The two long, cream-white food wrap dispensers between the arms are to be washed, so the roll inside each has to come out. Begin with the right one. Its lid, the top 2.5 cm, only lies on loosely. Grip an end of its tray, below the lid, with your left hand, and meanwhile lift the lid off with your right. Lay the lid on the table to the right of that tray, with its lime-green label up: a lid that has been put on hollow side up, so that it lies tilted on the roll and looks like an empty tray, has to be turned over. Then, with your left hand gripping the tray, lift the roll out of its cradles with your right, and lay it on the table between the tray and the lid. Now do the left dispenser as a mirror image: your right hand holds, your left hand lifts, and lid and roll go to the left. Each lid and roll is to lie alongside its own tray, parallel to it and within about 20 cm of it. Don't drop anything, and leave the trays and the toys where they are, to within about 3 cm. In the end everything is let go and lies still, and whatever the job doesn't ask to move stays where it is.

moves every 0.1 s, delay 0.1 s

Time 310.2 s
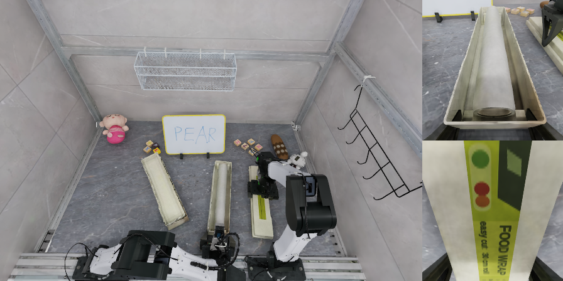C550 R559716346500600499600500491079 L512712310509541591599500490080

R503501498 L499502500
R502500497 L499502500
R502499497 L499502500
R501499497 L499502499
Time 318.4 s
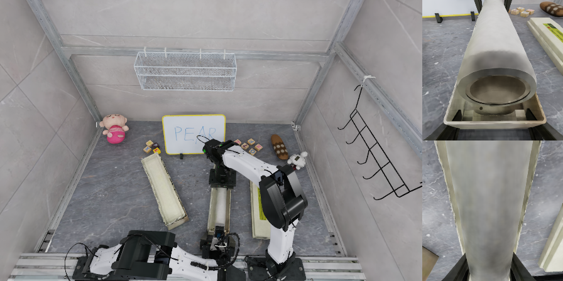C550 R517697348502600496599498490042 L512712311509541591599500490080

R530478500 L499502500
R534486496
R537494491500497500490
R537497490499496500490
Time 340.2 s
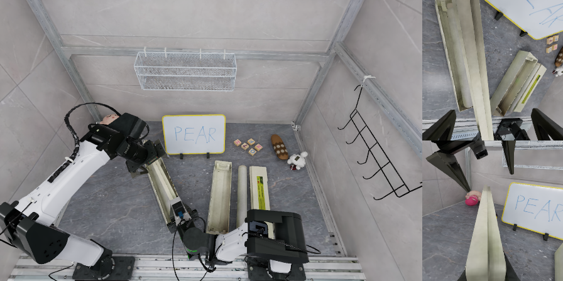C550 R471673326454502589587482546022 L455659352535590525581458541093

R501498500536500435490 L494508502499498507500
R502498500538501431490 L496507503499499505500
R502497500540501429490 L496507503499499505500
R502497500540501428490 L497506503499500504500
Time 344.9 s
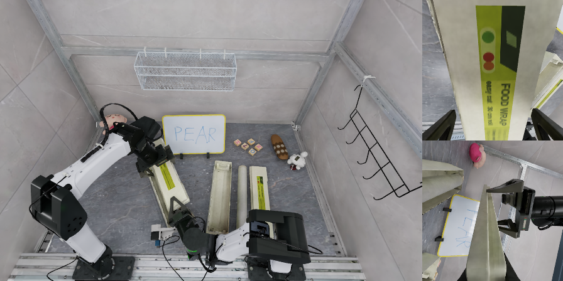C550 R471673326455502589475404489022 L458674357530595510585469542086

L501504498499500501478
L501503498499500501478
L500502498499500501478
R499500500501499500539 L500502498
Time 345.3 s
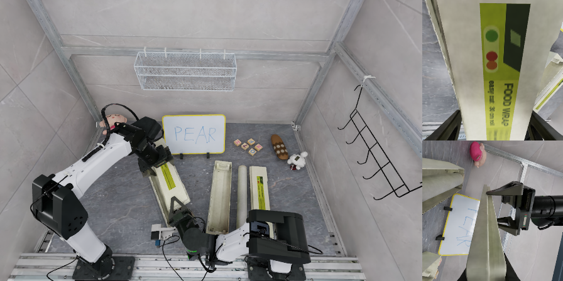C550 R471673326455502589475404489022 L459675357530595509586469542079

R499500500501499500539 L500502498
R499500500501499500527 L499502499
R499502500 L497500500
R499504500 L496499501
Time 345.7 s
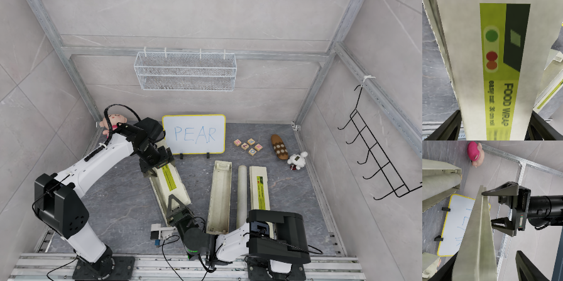C550 R471672326455500589476403489059 L460676356529595507586470541079

R500504501 L497499501
R505505492 L493499507
R510505484 L490499513
R517505471 L482502509500499501490
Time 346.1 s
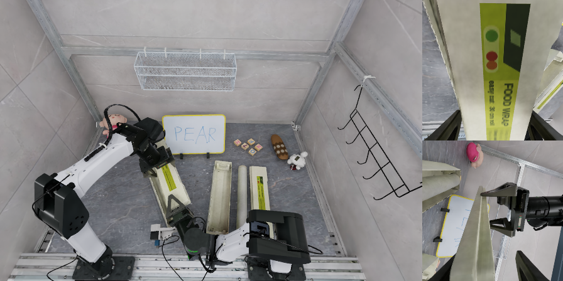C550 R471672325454500589476404488059 L459676357529595507586471541079

R525503465 L476505505500500503490
R526499472499504500500 L479504499500501503490
R521498488490506517500 L474509489499502505490
R516500500481506532500 L469510483499502506490
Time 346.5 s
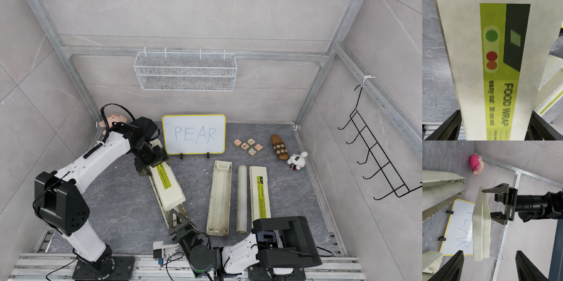C550 R474672313449501586477403487059 L453679358526596505586474544079

R512504504480505533500 L471506484501502505490
R510504503476504540500 L468503485502502505490
R509504503473503546500 L467503485503502506490
R509504503476503541500 L471503487502502505490
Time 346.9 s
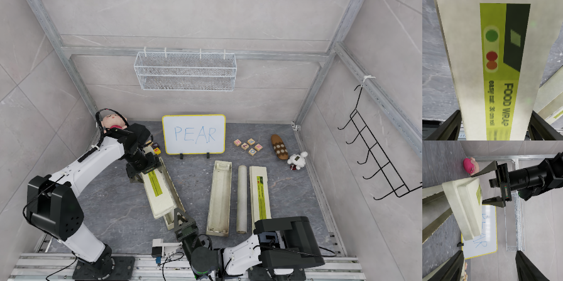C550 R475671313452500587509401505059 L444683353520598502587481545079

R508504502474503544534 L469505486502502506490
R508504502472503548534 L467507485502502506490
R508504502475503542518 L470506486502502506490
R508504502474503545500 L468506486502502506490
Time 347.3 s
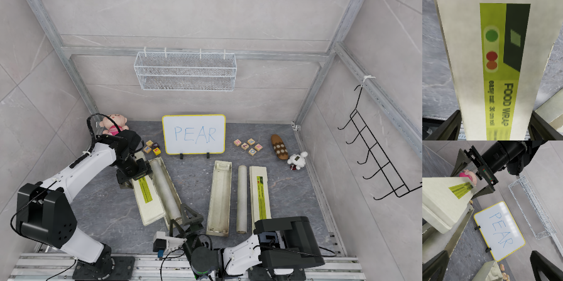C550 R475671313452500588548417527092 L434687348515599500588487546079

R508504502472502549500 L467507486502503507490
R508504502475502542500 L471507487501502506490
R507504502474502545500 L469509486501502507490
R507505502472502548500 L468512486501503507490
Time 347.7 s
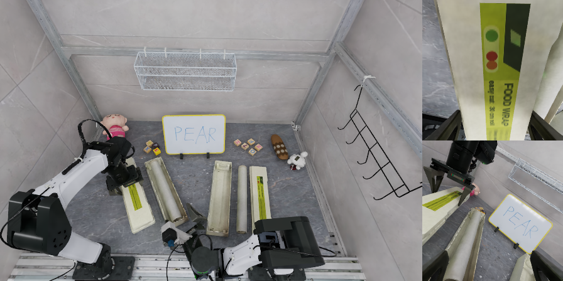C550 R476671314452500588579458544092 L424691343508600498588493547079

R507505502476502541500 L472511487501503506490
R507512500480500526500 L475517490502503506490
R506519498484498511500 L478524494503503505490
R506519498489498503500 L483520496503503504490
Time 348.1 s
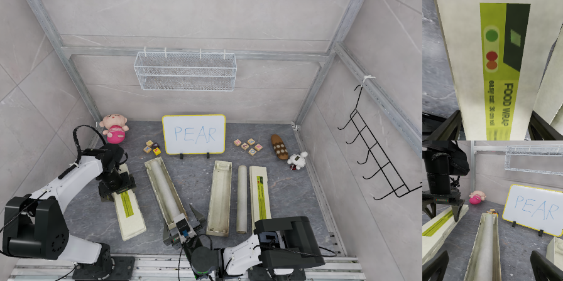C550 R476672314451502587587495549092 L416698337503600495589499546079

R504526496488496496500 L488522501504502503490
R503532494487494492500 L494521507505502502490
R503534494486494490500 L495524506505502501490
R504527495490496491500 L495517505503501501490
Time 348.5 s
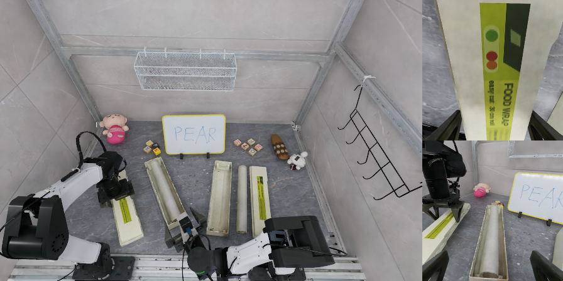C550 R476677312447512584584500554092 L414706336501600496589501546079

R504525496491497492500 L496515506503501501490
R503520498491499493500 L497514506503501501490
R503516498491500494500 L497515504
R502512499492500496500 L497514502
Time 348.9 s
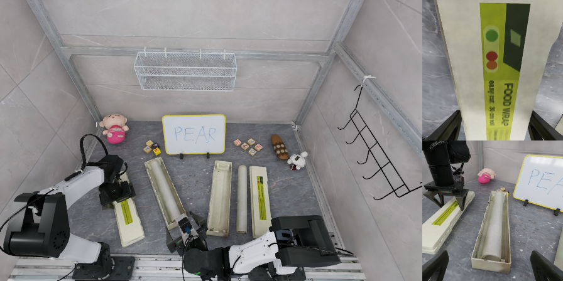C550 R476683311445523580582498557092 L414710336502600497589500546079

R504512499493500496500 L496512503
R505513500494501495500 L496511503
R504510500495501496500 L497511503
R504508500495501497500 L497511502
